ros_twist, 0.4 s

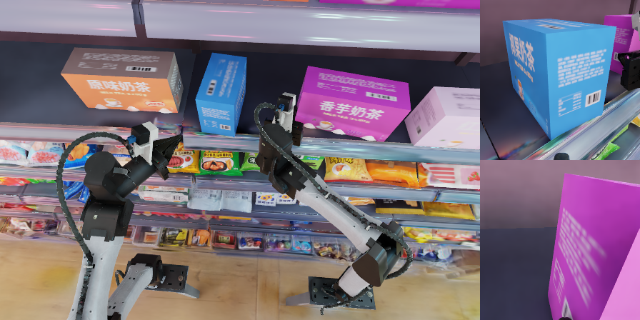R 410 -89 323, 92 -39 -1, -38 -91 15, 0. L 275 206 344, 79 -62 -1, -62 -79 1, 0. Camera -81 27 894, 49 3 -87, 8 -100 1

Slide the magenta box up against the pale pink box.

right_twist: {linear: {x: 0.093, y: 0.011, z: 0.005}, angular: {x: 0.06, y: -0.04, z: -0.21}}
right_gripper: {position: 0.000}
left_twist: {linear: {x: 0.000, y: 0.000, z: 0.001}, angular: {x: 0.00, y: 0.00, z: 0.00}}
left_gripper: {position: 0.000}
